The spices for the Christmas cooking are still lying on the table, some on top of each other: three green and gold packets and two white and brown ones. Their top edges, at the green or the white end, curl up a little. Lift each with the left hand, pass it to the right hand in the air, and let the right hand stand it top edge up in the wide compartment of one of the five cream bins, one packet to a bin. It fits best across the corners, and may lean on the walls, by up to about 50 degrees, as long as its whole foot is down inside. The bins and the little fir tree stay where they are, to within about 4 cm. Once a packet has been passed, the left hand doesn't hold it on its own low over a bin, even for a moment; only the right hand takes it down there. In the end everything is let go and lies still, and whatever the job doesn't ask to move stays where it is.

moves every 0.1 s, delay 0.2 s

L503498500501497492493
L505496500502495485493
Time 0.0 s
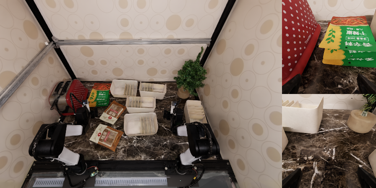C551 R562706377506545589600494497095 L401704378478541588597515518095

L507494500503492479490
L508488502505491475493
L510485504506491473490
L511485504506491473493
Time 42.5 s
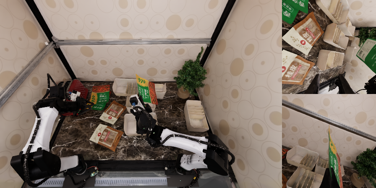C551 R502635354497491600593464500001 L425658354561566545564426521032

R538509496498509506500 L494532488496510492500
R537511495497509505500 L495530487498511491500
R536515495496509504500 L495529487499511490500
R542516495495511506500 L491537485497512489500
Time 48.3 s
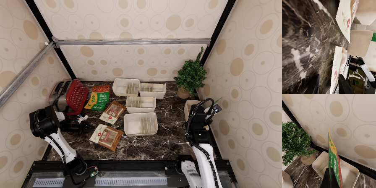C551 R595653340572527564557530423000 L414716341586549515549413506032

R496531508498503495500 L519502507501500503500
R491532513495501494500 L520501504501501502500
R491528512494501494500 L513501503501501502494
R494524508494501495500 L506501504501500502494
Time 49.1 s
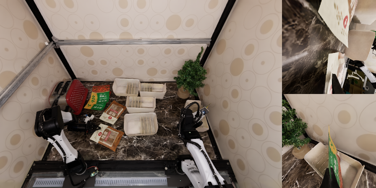C551 R592670345574529561558521421000 L424717342587548514548412506006

R501509497497501498521 L498501502501501503500
R500513496495500498500 L498502502501501503500
R500515495494500498500 L498503502
R500515495493500498500 L498503501
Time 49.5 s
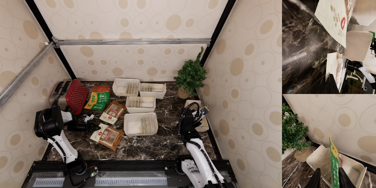C551 R592669346575525562557524421031 L424716343587547515547412506001

R500515495493500498500 L493494502
R500512496494500498500 L489486503
R490502489495500499500 L485479503
R480491481497500499500 L485474502
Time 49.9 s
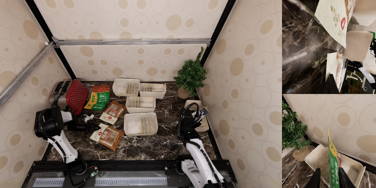C551 R592670346575526561557522421031 L424715343586548514548413506001

R481488482 L489478498
R482478481501502500500 L492475496497499496500
R480476480501503500500 L492471496497499495500
R472474491501498498500 L490460499498497496500
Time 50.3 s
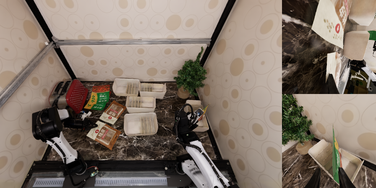C551 R585669342572527564562518423031 L419711345584553514553415502000

R472477501500495496500 L490451502499496497500
R475481508500494494500 L492445503499496497500
R473479514501491494500 L494445505499494498500
R469474518502489494500 L496447507499492499500
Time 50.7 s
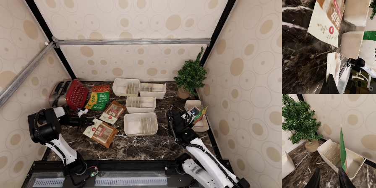C551 R575662342568525569567517428031 L415702347582555516556417500000

R467470522503487495500 L498449507499491500500
R476474517504491497500 L500461505498492498500
R475474518504490497505 L500462507498492498500
R470474520503488496505 L500462508498491499500
